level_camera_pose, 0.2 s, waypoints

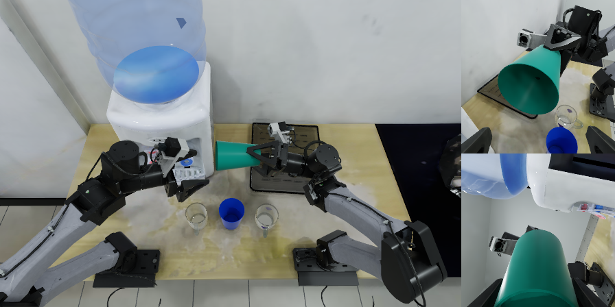R 58 611 389, -98 -14 15, -11 97 21, 64. L -75 601 344, 90 25 36, 38 -4 -92, 91. Camera 916, 1 84 54, 100 -1 0
R514653347402486515489597521064 L481650336590525536538496408091

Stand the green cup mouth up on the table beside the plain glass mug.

R514651347402483515487597522023 L483643333594515530531501405092
